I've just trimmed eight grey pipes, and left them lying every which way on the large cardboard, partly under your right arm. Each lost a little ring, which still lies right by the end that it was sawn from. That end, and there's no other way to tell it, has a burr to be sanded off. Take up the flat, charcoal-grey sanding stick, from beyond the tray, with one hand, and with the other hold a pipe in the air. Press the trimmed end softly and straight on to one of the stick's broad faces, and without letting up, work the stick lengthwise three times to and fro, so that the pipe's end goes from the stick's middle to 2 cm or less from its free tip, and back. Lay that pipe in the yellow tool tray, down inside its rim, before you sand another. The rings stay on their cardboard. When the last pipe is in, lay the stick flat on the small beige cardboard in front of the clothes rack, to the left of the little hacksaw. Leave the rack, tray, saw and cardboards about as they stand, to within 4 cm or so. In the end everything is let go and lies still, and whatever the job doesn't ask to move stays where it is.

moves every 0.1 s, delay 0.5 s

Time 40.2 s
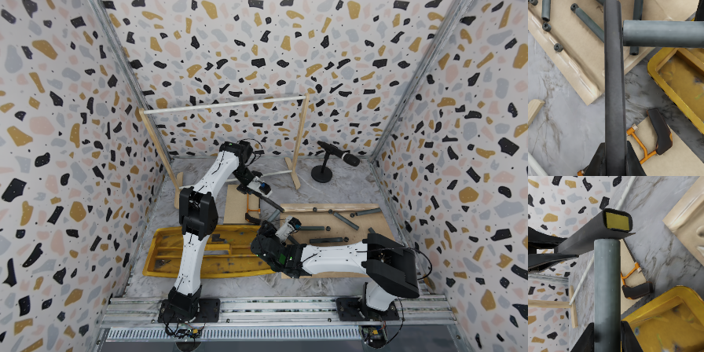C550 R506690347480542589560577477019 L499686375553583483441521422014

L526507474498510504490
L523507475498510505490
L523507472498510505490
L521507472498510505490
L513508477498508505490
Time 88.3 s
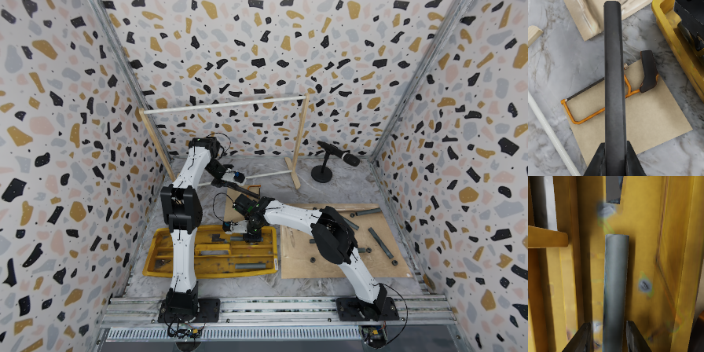C550 R487717347477597499491499600028 L472688387553584494462518409014

R549481500499499502505
R544479501500498504505
R541478500501497505500
R540478500501497505500
R541480500501497505500
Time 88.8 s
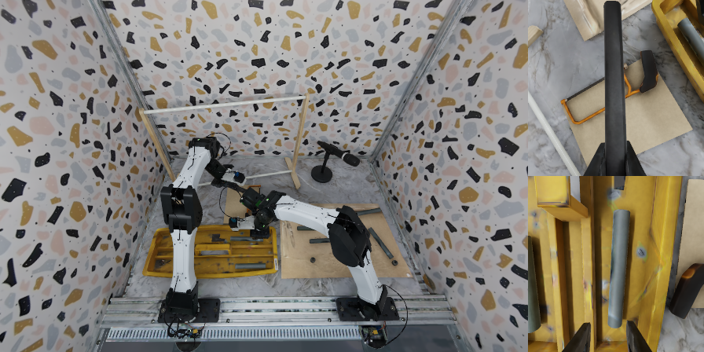C550 R497706346477597499490499599028 L472688387553584494462518409014

R541482500501497505500
R543485498501497505505
R543485498501497505505
R542486498501497505500
R541487498501496504500
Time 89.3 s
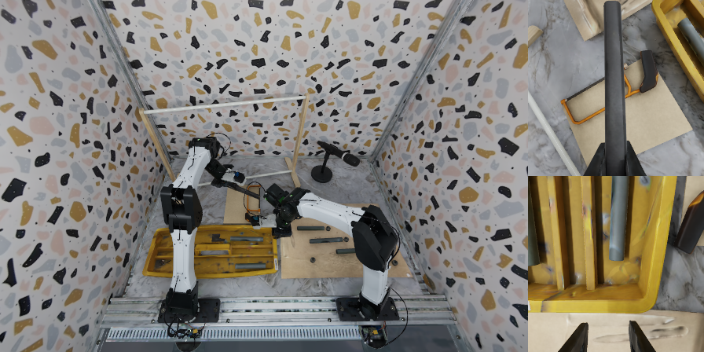C550 R516704346479598498490500600032 L472688387553584494462518409014

R542489496501496504500
R543491494500496503500
R544492493500496503500
R543492493500496503500
R543493492500496503500
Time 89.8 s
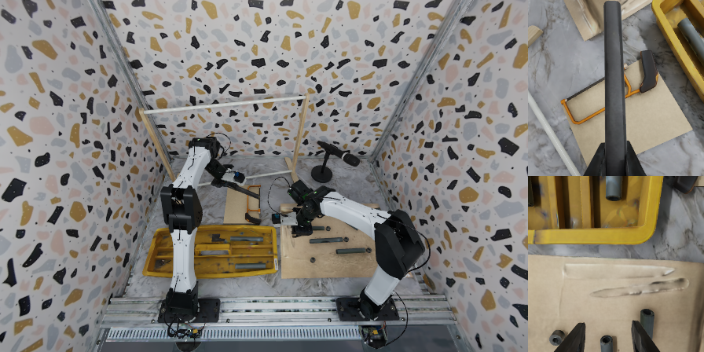C550 R535702347478597498491500600037 L472688387553584494462518409014

R543494492500496504507
R542494492499495504507
R538495491499495503500
R526494490499495503500
R520494489499495503500
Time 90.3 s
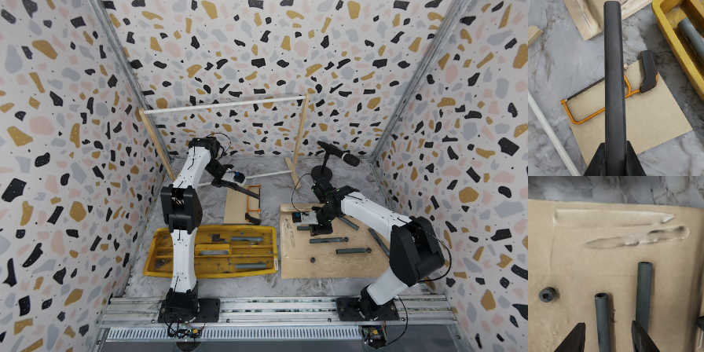C550 R553702349477597499491499600037 L472688387553584494462518409014

R517493489500496504500
R517493490500497504500
R514493490499497503500
R510493491499497503500
R508493491499498503500
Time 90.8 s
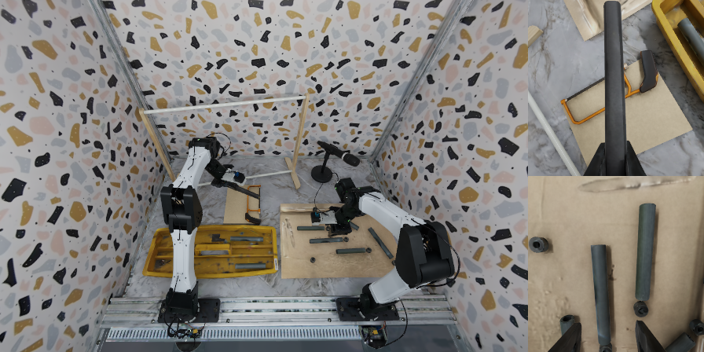C550 R569703349477597499490499599043 L472688387553584494462518409014

R505493491499499503500
R504493491499499503500
R505494490498499503500
R507494490498500503500
R506494490498500503500
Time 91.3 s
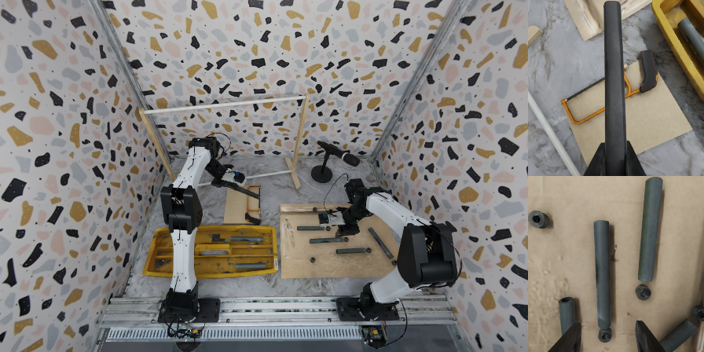C550 R576704349477597499487498599043 L472688387553584494462518409014

R502494490498500503500
R499494490498499503500
R498494490498500503500
R498494490498500503500
R498494490498500503500
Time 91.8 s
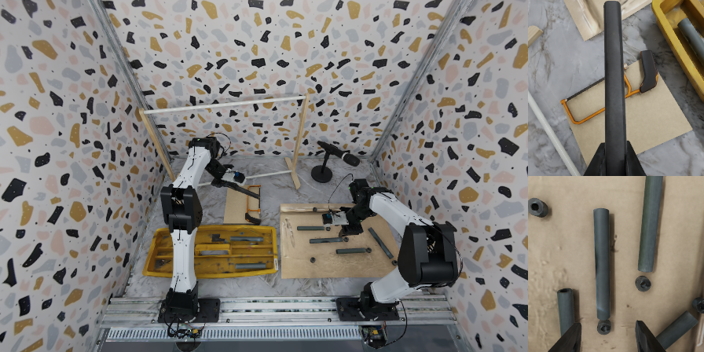C550 R579704349477597499487497599043 L472688387553584494462518409014

R499494492498500503500
R499495494
R499497497
hold
hold
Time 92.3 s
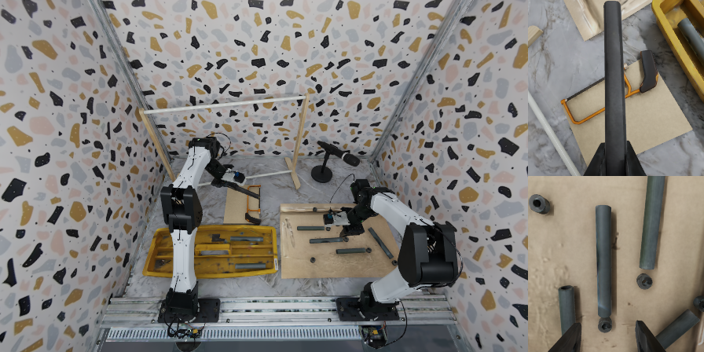C550 R579703349476597499486498599043 L472688387553584494462518409014

hold
hold
R496505501
R493509501
R484520501
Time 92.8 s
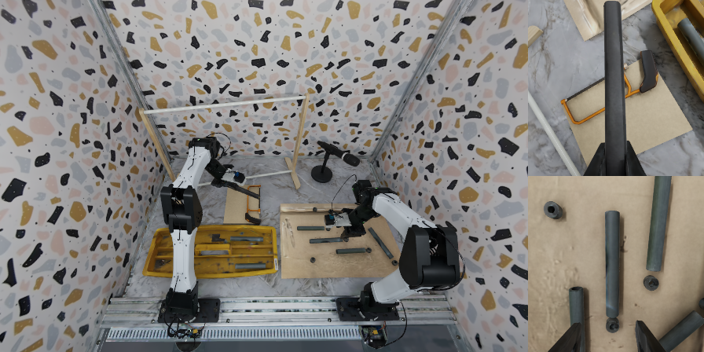C550 R579702347474596497486499599043 L472688387553584494462518409014

R476529502
R478525503
R480530506
R482534509502503500500
R486538508501503500500
R491536507
R496527510502503500500
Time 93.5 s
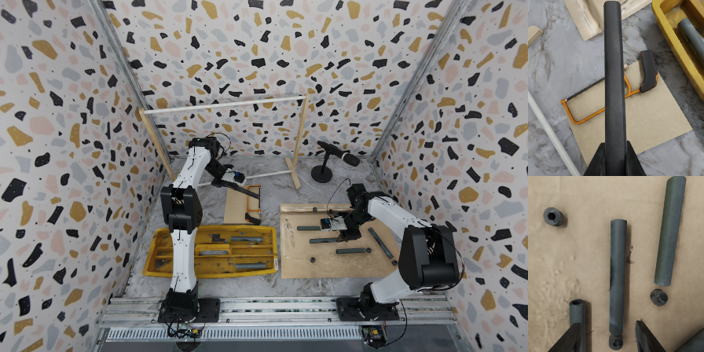C550 R575707344474596496484500599043 L472688387553584494462518409014

R497521510503503500500
R497514509502502500500
R497510506
R498508504
R498507503
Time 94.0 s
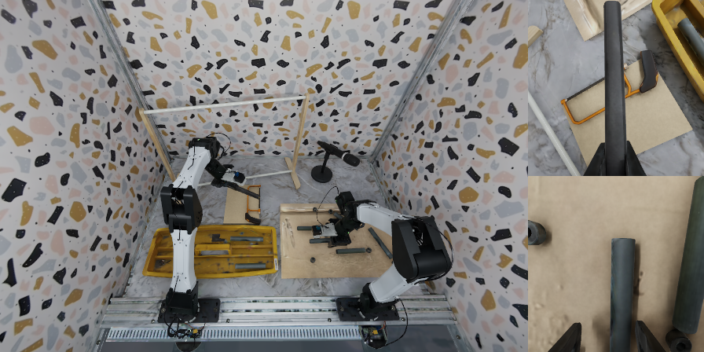C550 R570718344474596495484501599043 L472688387553584494462518409014

R498507501
R498507501
R499506500
R499505500
R499504500499500499460
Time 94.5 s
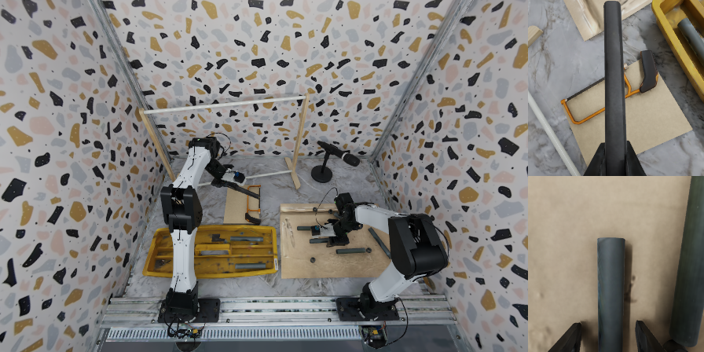C550 R570721346474596498485498599043 L472688387553584494462518409014

R499504499499500499460
R500505497499500499476
R501504497499500499482
R501504497499499499482
R501504496498499499482
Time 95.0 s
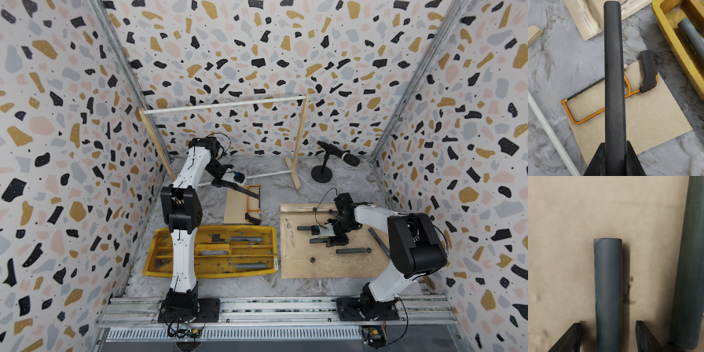C550 R570722346473596499487498599034 L472688387553584494462518409014

R501499496
R501493496
R501478497
R501463497
R501462500
R499452506501504500490
R498449506498508499490
R499458504498507499490
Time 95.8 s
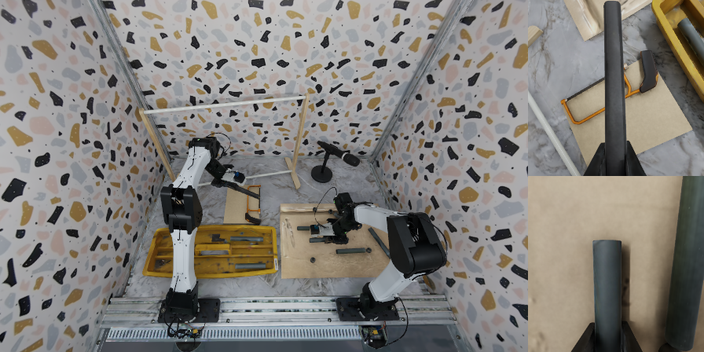C550 R569722346473596498487498599018 L472688387553584494462518409014

R497467505495512500490
R496476503491517500490
R493478507488521501490
R490480511487524502490
R489481510486525504490
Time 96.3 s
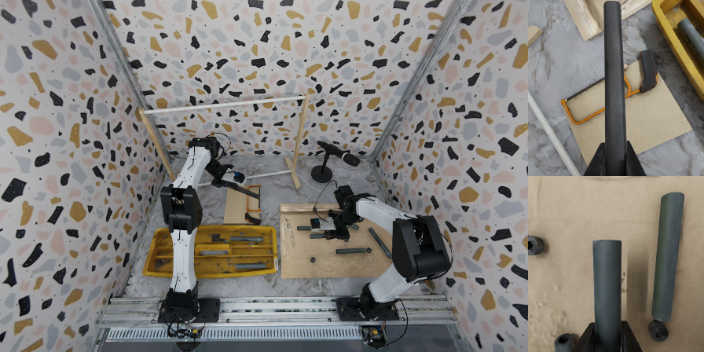C550 R568711348474596495490502599018 L472688387553584494462518409014

R489480509486525505490
R488479509487525507490
R488478510487526508490
R488478511488526509490
R487478512488526510490
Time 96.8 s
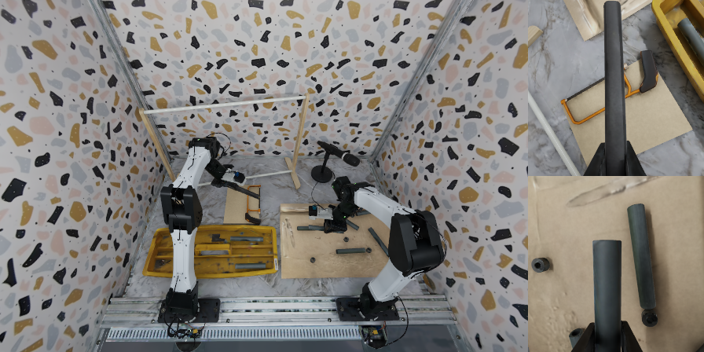C550 R566706351473596489511514598018 L472688387553584494462518409014

R488478513489527511490
R489477514490527511490
R488477515491527512490
R488476518492527513490
R487476520493527515490
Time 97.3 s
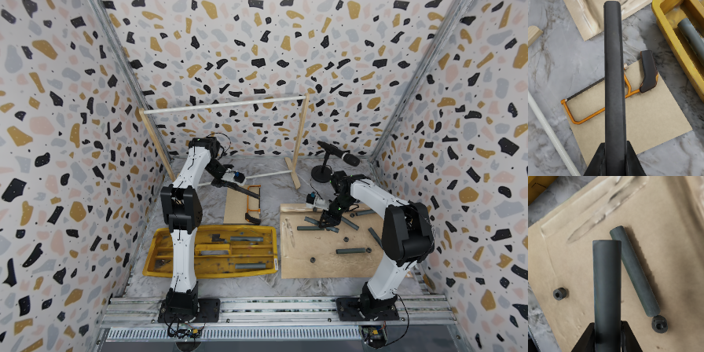C550 R562703354464592483536531588018 L472688387553584494462518409014

R488476522495526515490
R488476522496526516490
R488477521497526517490
R488476520498526517490
R488471522501526517490
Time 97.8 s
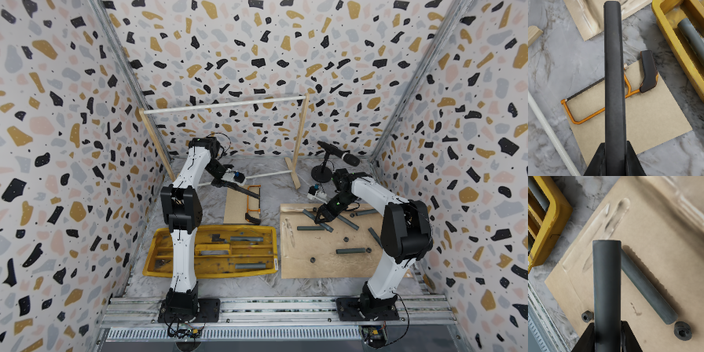C550 R558700357450585483557547567018 L472688387553584494462518409014

R488465525505527518490
R488463527507527518490
R488464528508526518490
R488464530509526518490
R488463531511526518490
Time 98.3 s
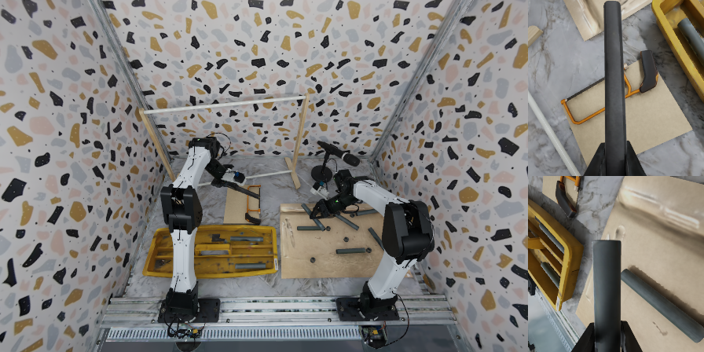C550 R553700360435575491567563539018 L472688387553584494462518409014

R488461532513526518490
R487458533515525517490
R489456536517526516490
R492455537519527515490
R493454538520529515490
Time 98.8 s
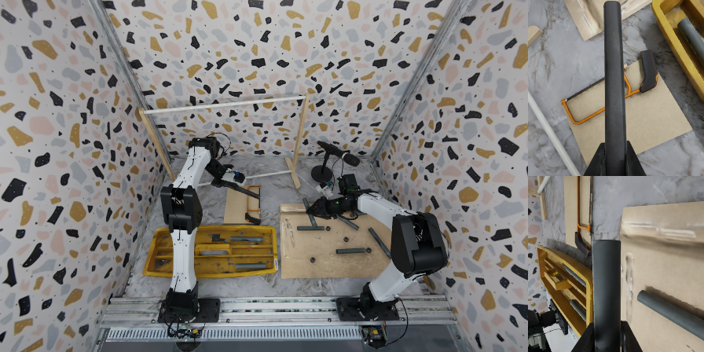C550 R550698364425565513566574514018 L472688387553584494462518409014

R495452538522529515490
R496449538523530515490
R498446538525531514490
R499445538525531514490
R501446537526531513490 L504500498500502500490
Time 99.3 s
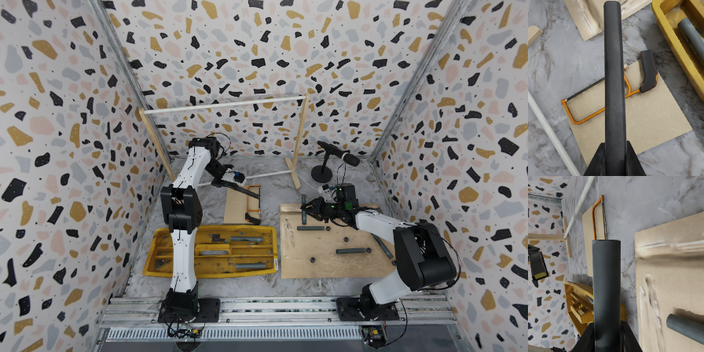C550 R544696368423553536556583498018 L472688387553584494462518409014

R503450535525532513490 L509500497
R501457526523529511490 L522500492500506500490
R499460517521526510490 L534500487500510500490
R502461511518520509490 L544500482500513500490
R505462509516515508490 L544500481500513500490
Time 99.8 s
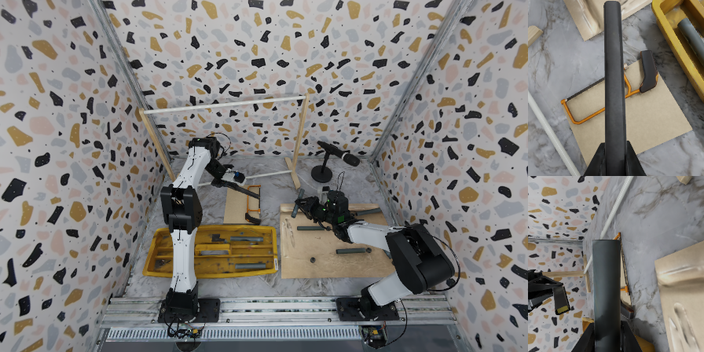C550 R537693374433540562546589494018 L472688387553584494462518409014

R508465509513512507490 L537500483500511500490
R508468508512510506490 L523500489500507500490
R508471508511508505490 L518500491500506500490
R507473507510506504490 L516500492500505500490
R508473508509506504490 L516500492500505500490
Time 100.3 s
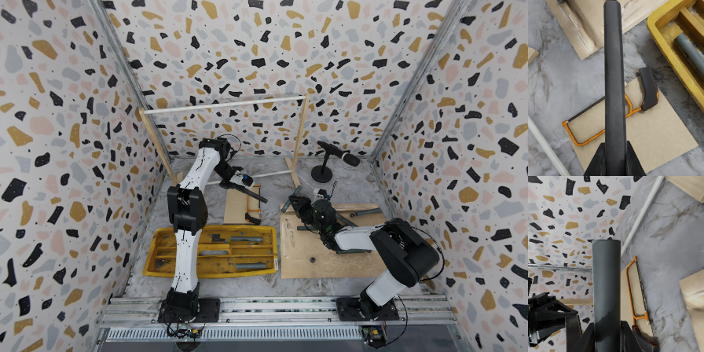C550 R531690376446527580540591496018 L482688383552584488453517414014

R507473508509505504490 L516500492501505500490
R507473508509505504490 L514500493501504500490
R506474507509504504490 L511500495501504500490
R504477505507503503490 L506500498
R502482503506502503490 L506500498
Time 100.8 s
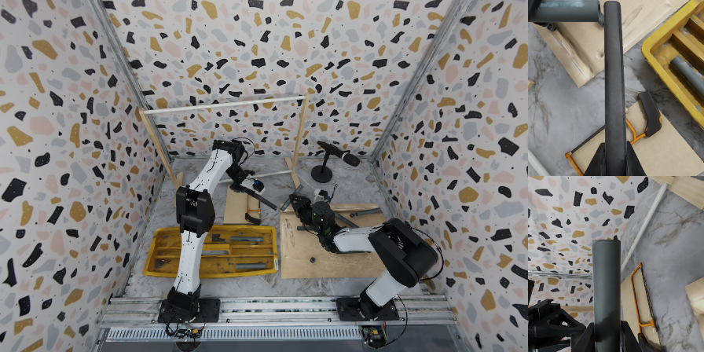C550 R532689377450524583539592497018 L492688378551585483445517418014

R501486502504501502490 L508500497501503500490
R500490501 L510500496501503500490
R500495501 L509499496501503500490
R499498500 L506499498
L503500500
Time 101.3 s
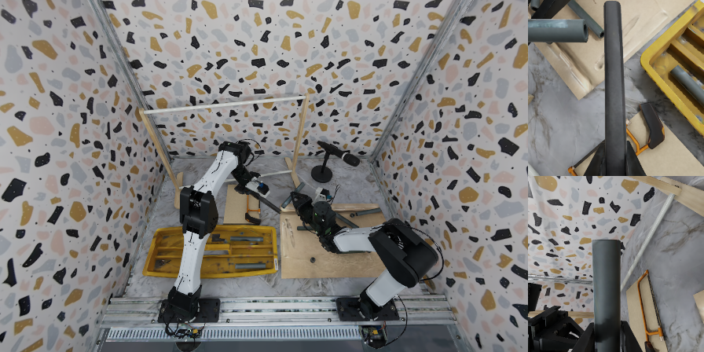C550 R533685378453519586536593500018 L496688376550585481441517421014

hold
hold
hold
hold
hold
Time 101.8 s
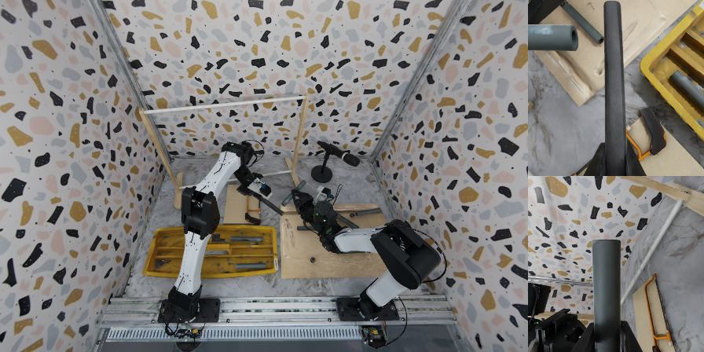C550 R533682378453515587535594502018 L498688374549585479439517422014

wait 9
R497502498 L506500496500502500490
R495503495 L513500491500504500490
R493504492500501499490 L522500485500507500490
R491505489 L528501480500509500490
R491507488 L525501481500508500490
R493508488501503499490 L519502484499506500490
R496509489500504499490 L509502492499503500490
